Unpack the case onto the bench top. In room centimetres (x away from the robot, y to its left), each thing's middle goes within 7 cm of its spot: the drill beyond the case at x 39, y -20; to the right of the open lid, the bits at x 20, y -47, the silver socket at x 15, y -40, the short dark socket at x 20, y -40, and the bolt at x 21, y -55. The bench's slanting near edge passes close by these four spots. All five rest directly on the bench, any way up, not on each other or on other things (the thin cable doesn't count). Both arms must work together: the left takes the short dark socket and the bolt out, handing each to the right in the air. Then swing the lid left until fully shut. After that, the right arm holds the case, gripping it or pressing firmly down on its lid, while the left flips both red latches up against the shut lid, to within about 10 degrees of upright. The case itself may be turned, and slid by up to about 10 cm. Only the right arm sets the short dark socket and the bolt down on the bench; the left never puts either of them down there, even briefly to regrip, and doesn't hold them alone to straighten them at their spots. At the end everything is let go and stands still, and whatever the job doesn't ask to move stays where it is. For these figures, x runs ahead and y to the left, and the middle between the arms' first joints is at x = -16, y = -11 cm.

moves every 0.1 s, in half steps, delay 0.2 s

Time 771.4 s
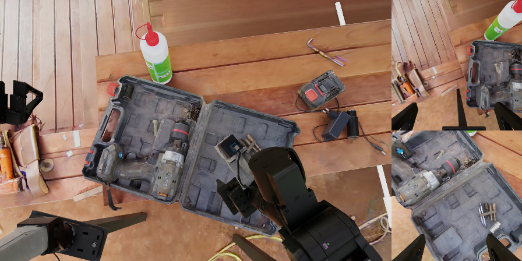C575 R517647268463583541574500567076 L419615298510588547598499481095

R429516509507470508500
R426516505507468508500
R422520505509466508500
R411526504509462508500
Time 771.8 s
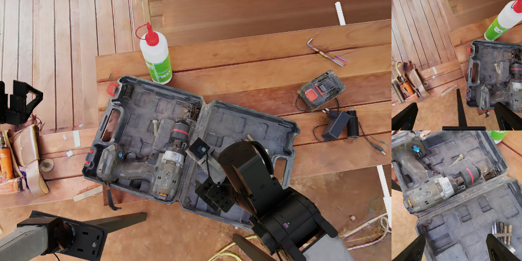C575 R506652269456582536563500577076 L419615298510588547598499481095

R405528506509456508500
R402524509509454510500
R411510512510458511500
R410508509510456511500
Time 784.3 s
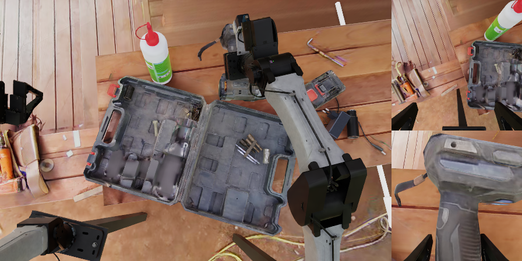C575 R529676347485584552598504521059 L419615298510588547598499481095

R536524520510514491490
R534526514507514489490
R533526510505512490490
R530528509505512490490
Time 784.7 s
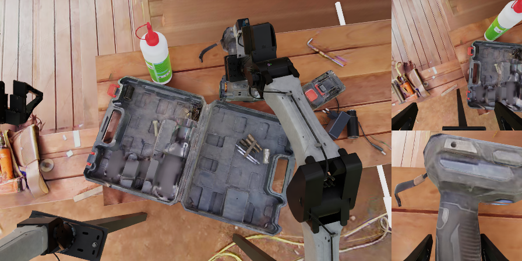C575 R530680348485583554598504521059 L419615298510588547598499481095

R532532506503512491490
R532532506503512489490
R532532506503512489490
R532530506503512491490
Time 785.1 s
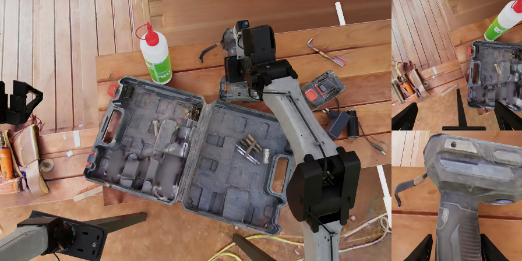C575 R529683349485583554598504521059 L419615298510588547598499481095

R532522506505512490490
R532516506505512490490
R532512506505512490490
R531512505503512489490
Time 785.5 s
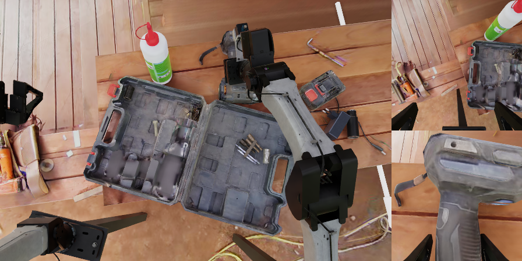C575 R529685349485583554598504521059 L419615298510588547598499481095

R532512502503512489490
R532510500501512489490
R529508499499512490490
R524506496497510492490
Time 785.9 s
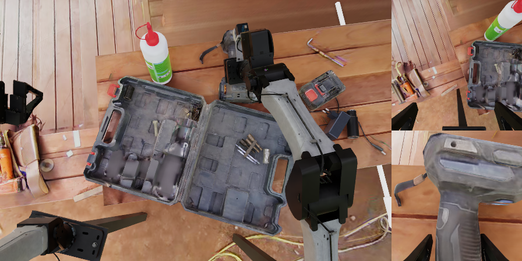C575 R530686350487581556598502520059 L419615298510588547598499481095

R519504494496508495490
R513504494497504497490
R506504494
R502504493
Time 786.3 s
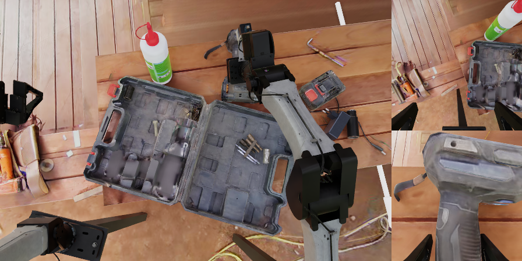C575 R533686350491582557599500516059 L419615298510588547598499481095

R502502493
R502504493
R502504493
R502502493
R502502493
R502504493
R502504493
R502502493
R502502493
R502502493497500499522 L511518509498516507460
R502504493497500499522 L521536518497530511460
R502478480497500499518 L525546523496538514473
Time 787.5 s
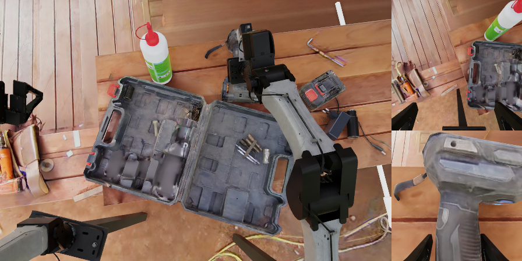C575 R533686350492581557599499515061 L419615298510588547598499481076

R497482459490496501500 L524546528497538516494
R494500439481494500500 L523540530501538515500
R491530442477494499500 L516528524501528510500
R491534435474492498500 L516528522501528510500
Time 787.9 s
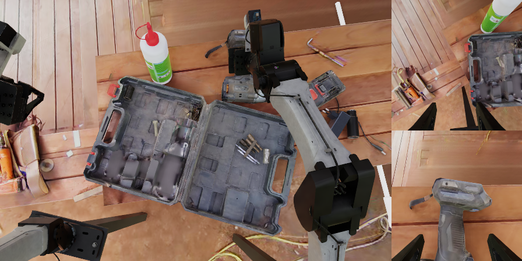C575 R535668351493575566599498513079 L423622301513590542593504463050

R492536425472492497500 L518532523500530513500
R492530412470490497500 L523540526498534513500
R493536401468480494500 L523544526496536514500
R492550393468472492500 L521544527499536515500
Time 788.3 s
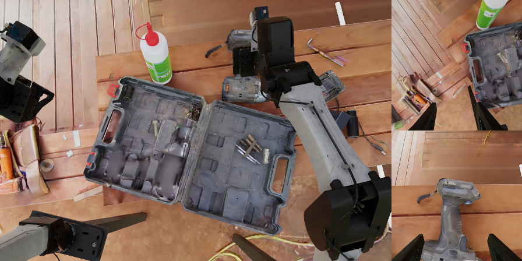C575 R537660344493575565599497513079 L426626303514590540586509450050

R488572386465464489500 L521544527499536515500
R486586382462462487500 L521542525499538515500
R484588383462458487500 L521542527499536515500
R484584381465458489500 L521544525499536515500
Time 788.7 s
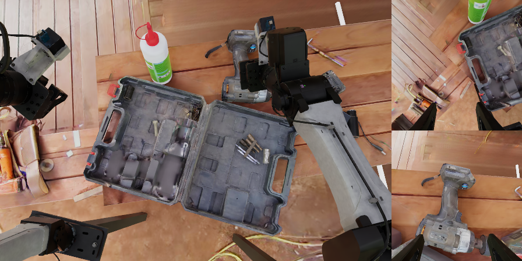C575 R539655331493578562597491523079 L429632307515592536575513436050

R481578410468466494500 L514534516497528511500
R481574410468466494500 L514534516497528511500
R479574406466464494500 L516536518497528511500
R483580385463460491500 L521542520496534514500
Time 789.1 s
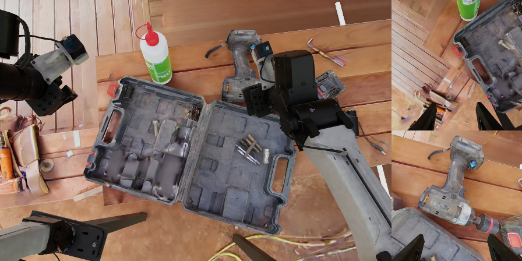C575 R541656319490581558592486535079 L432637309515593534564517425050

R481574405466468494500 L515536514497526509500
R481572403466466494500 L515538514497528511500
R481576397464462493500 L516540516497530511500
R484580387461460492500 L521544518496534514500
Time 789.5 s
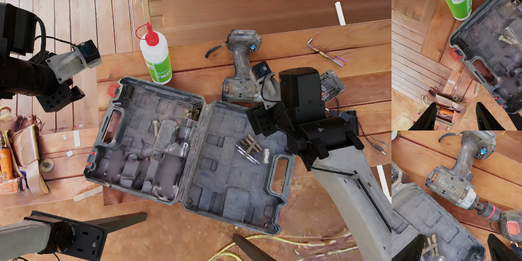C575 R542657308489584554587482546079 L434641312514594531552519417050

R485590385456466494500 L521550520494534515500
R483602385454472496500 L521550518494536515500
R483614384451478497500 L521546518494536515500
R481602405456482500500 L524550522495542516500
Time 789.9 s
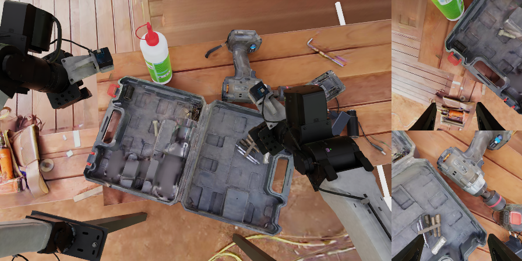C575 R544660296488587548579479557079 L438647315513595527537521409050

R475578430463486502500 L530554526496548518500
R474560452468488504500 L532556532498552520500
R475558456470488506500 L532552534498554520500
R475558456470490506500 L530546534501554521500
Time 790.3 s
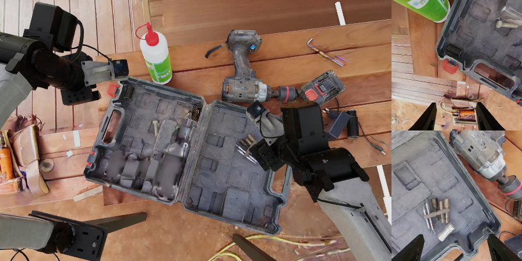C575 R545665290489590541577482561079 L442656318511597520515519403050

R475558456470490506500 L528542533501554521500
R478556459472492503500 L527540531499542515500
R485548467475494502500 L524536528495528510500
R495534478484498501500 L520532523496516506500
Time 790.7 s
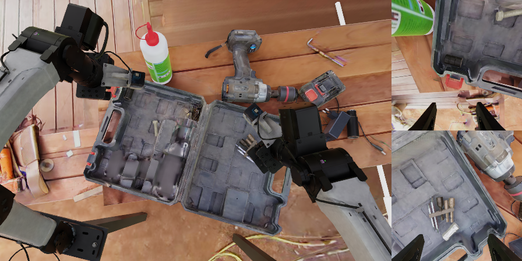C575 R542668287486592536575487565079 L447663322507598518488518402050

R499514490492500501500 L518528517496512506500
L516524511495508504500
L516520510495506504500
R502498506 L513520508494504502500
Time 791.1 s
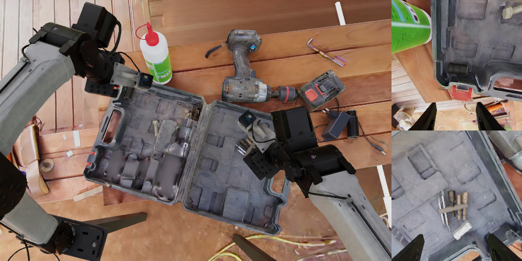C575 R541672284485595528574492567079 L449668326505599516481517403050

R502498506 L511520507494504502500
R502498506 L511520507494504502500
R500496506 L512518504494504502500
R502496506 L511514503494504502500
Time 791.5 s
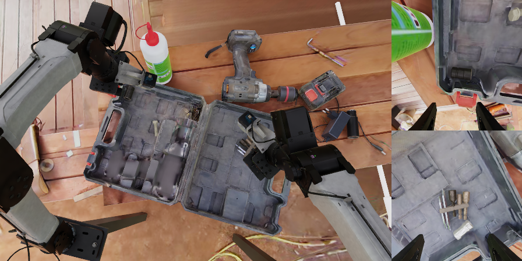C575 R541672284485595527574493567079 L450670328505599515480516403050

R502496506 L508512499
R500496506 L506508498
R500496506 L503508495
R500496506 L503508495
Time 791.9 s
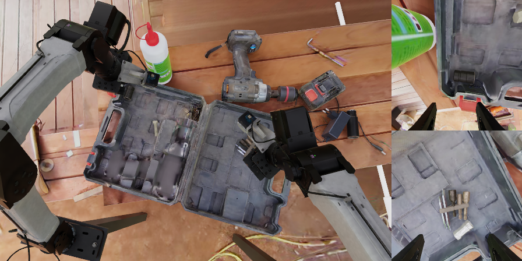C575 R541673284485595527574493567079 L451671328505599515479515404050

R501496504 L503510495
R501498504 L503508495
L501506496
L501502496
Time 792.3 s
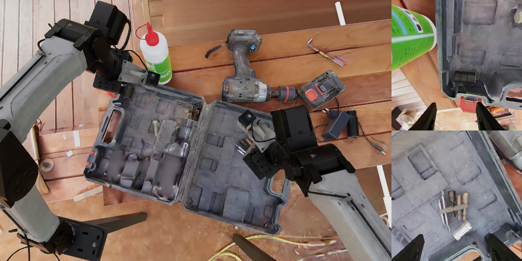C575 R541672284485595528574492567079 L452671329505599514478515404050

hold
hold
hold
hold
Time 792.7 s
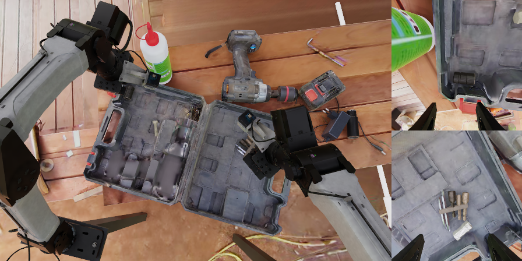C575 R541672284485595528574492566079 L452671328504599513478514404050

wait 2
R499528503493502498500 L501528496497500509500
R497550505487502498500 L499550492493502517500
R497554505487504498500 L499552492494502519500
R496550501487502498500 L494552494492498515500
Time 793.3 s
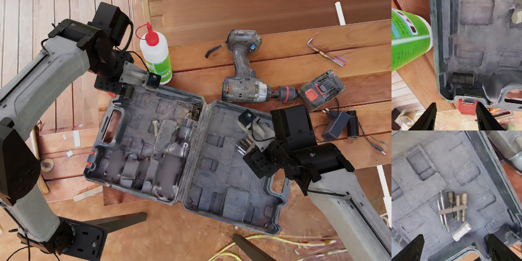C575 R541675285486596526575493566079 L453674328502599511476511404050

R495536504491502497500 L487544498493496511500
R496532506491500497500 L487542500492494507500
R494530502491500497500 L489540499492494507500
R495526497491498499500 L490532501493494504500
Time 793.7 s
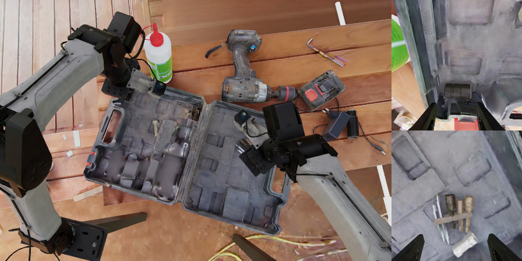C575 R541683286488597519575496566079 L452681327496600506474505404050

R494522496493498498500 L493522504497494503500
R494518496494498500500 L493514504
R494518496494498500500 L493514504499496503500
R492518496494498500500 L493516504499494503500
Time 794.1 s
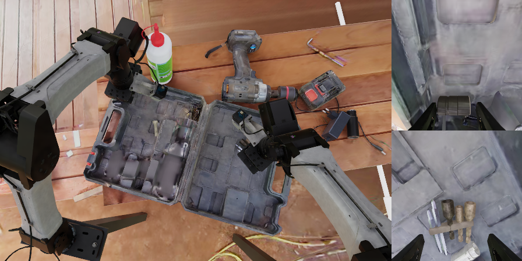C575 R541686287489598516575498566079 L452686326494600502474501403050

R492520494493498498500 L493522504497496503500
R494516494494498500500 L494518506
R493510492 L494512508
R495504491 L495510510
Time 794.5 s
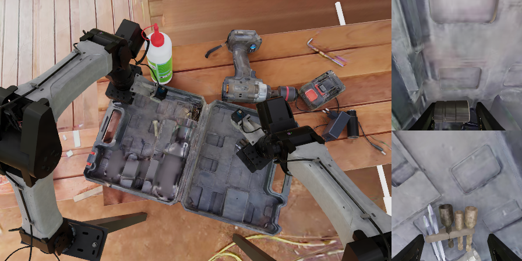C575 R541689287490598514575499566079 L452688326493600500474498403049

R495502491 L495508510
R495502491 L495508510
R495502491 L497508509
R495502491 L497508509
R496502493 L496508508
R497502492 L496508508
R498502494 L497508505
R498502494 L497506505
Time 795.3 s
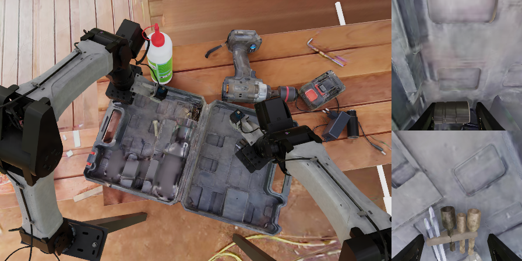C575 R540689287490599514575499566079 L452688325493600499474497403049

R499502496 L497504505
R499502496 L497504505
L497504505
L497504505
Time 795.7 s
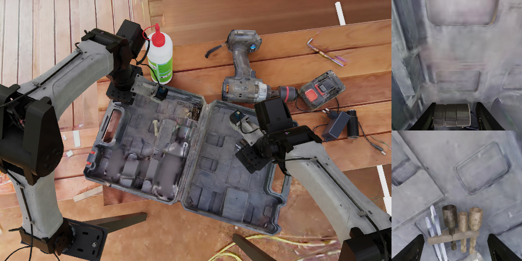C575 R540689286489599513575499566079 L452688325493600499474497403049

L497504505
L497502503
L497502503
L496500499
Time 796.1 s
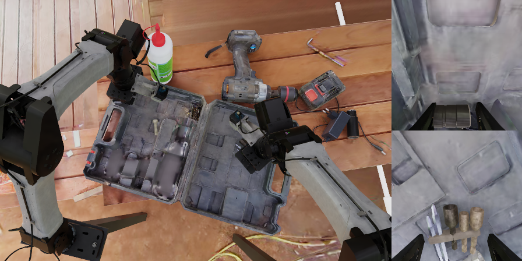C575 R540689286489599513575500566079 L452689326493600500475498403049

L496500499
L496500499
L496500499
L496500499
L496500499
L496500499
L496500499
hold
R500502500500500500461 L496500499501500502473
R500502500500500500461 L496500499501500502473
R500502500500500500480 L495498491496500501485
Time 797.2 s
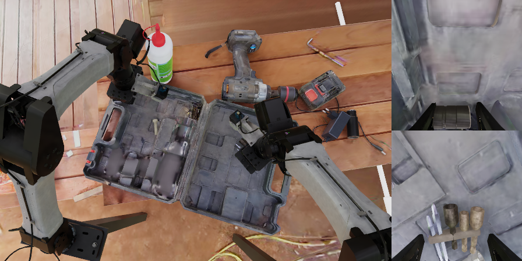C575 R540689286489599513575500566061 L453689328494600502475501403038

R502500499499500498484 L494498487494500502485
R502502499499500498485 L493498485494500502485
R502500499500500500485 L494498487494500502490
R503478497506500500490 L494486489497500497490
R506456494513500502490 L496472489499500492490
R510428491520502504490 L497462491502500487490
R511398494530502507490 L499450490503500484490
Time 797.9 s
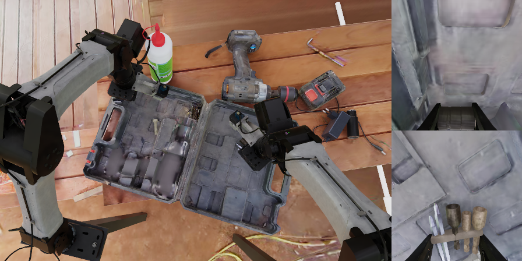C575 R540689285489599513575500566057 L453689328494600503475501403038

R508382506537502509490 L503442491505502484490
R523376507543506509490 L509396495515502476490
R537378503545508508490 L516354497527504468490
R554406503534518508490 L529340484529504461490
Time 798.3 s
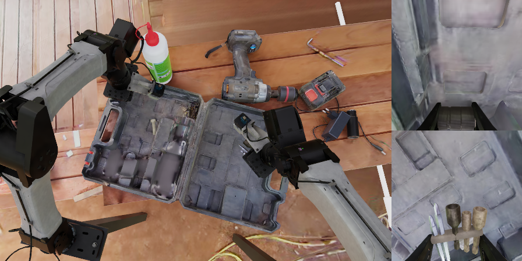C575 R541676283485596525575495566057 L450687327498600503478502402038

R563430513525528506490 L540348468529506459490
R558454515516530505490 L551384458518510460490
R558474510509532503490 L565426436506512460490
R564478508509534503490 L574450423499510460490
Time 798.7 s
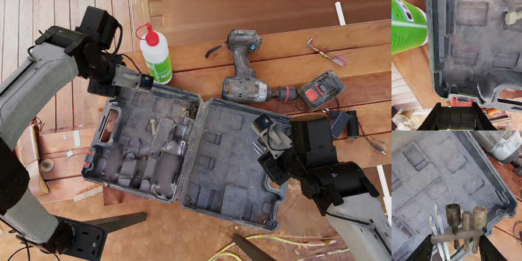C575 R549667281485592536582491557057 L449668324510598517482518403038

R571474510513536502490 L579456408495510460490
R556472511515528501490 L575450433501510464490
R555470513515528501490 L581444439502510461490
R558470517515528501490 L584448436501510460490
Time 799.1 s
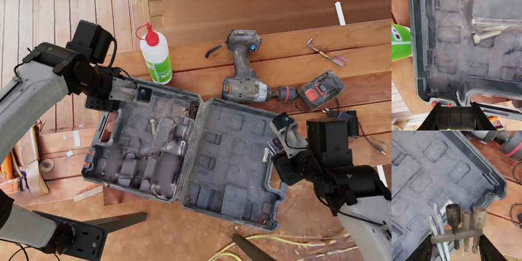C575 R557669280490593535589493544057 L453668313519597512484515403038

R571470517515534501490 L591454417496510457490
R556470517516526499490 L580452436500510462490
R558470517516528499490 L588448441499510458490
R566470516516532499490 L595448443498508454490
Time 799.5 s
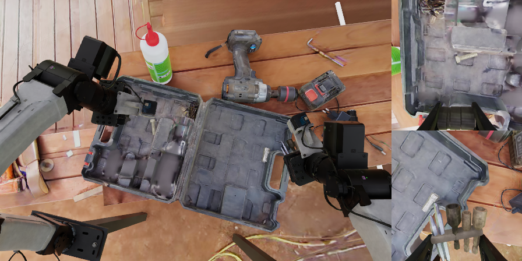C575 R565670279494593535595495532057 L460667303529595509485514402038

R573472518516534499490 L598452440495510453490
R585472516516540499490 L610448436493510446490
R590474517516542499490 L616444443491510440490
R575474515516534497490 L601442454493510446490
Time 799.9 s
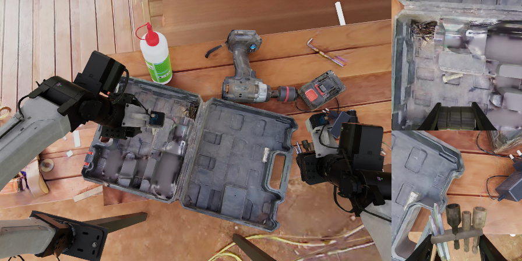C575 R574670279498594535598496517057 L468667296540592506487512402038

R573480516516536497490 L608440458494510443490
R570484515514536498490 L615436460493510441490
R566486516514534498490 L609438460494512445490
R570500515508534497490 L616432462494512443490
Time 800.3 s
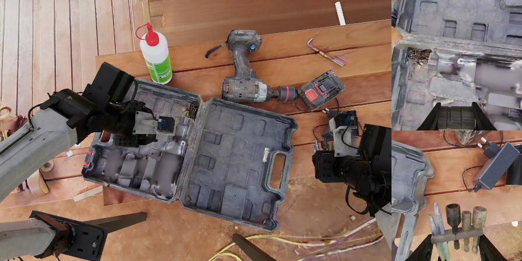C575 R583670278503593537600497500057 L479667291555584501490508401038

R568510515502530499490 L618432463493512439490
R562510515501526497490 L610436464492512444490
R551524519497518499490 L608438462490514444490
R538528525496510499490 L604440464491514446490
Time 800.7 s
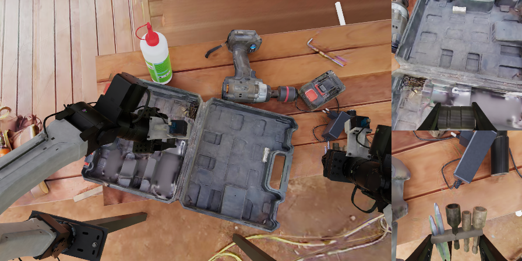C575 R591676277505595530599499485057 L491666287569573498492505400038

R533534529494506500490 L599440463491516448490
R530524526495506497490 L585440465496516455490
R528508527501504496490 L578436468496516457490
R526494527506504494490 L572436468499516458490
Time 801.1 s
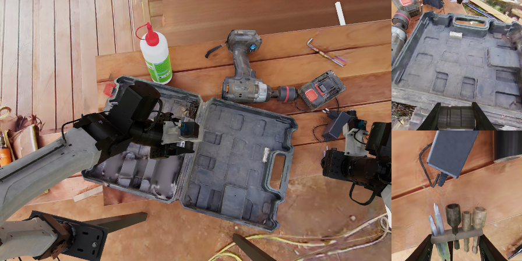C575 R593686276503598519598501482057 L502666285579562495494500400038

R525490525508504493490 L567442467498516461490
R525488523508504493490 L560444465499518465490
R523488524506504494490 L554444467500518468490
R523488524507504496490 L551442469503518470490
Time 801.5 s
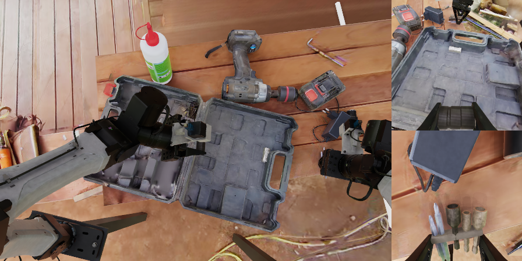C575 R593688277502599517598501482057 L508665284584553494495497400038

R523488524507504496490 L548444465503518472490
R522486522507504496490 L545448464501518472490
R524486522506504494490 L543450465501518472490
R524484522508504493490 L537450467503520476490
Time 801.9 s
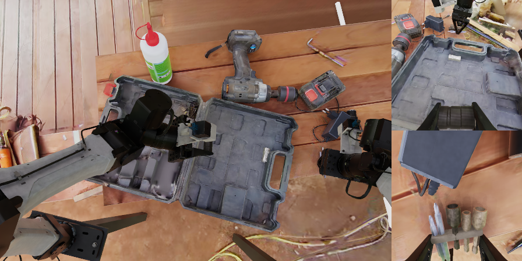C575 R593690277502599515598501482057 L512664283587548494495496400038

R523482520508504493490 L532450468505520477490
R523480520508504493490 L525448468506520479490
R523480520508504493490 L525450468506520481490
R521480520508504493490 L523452467507520483490
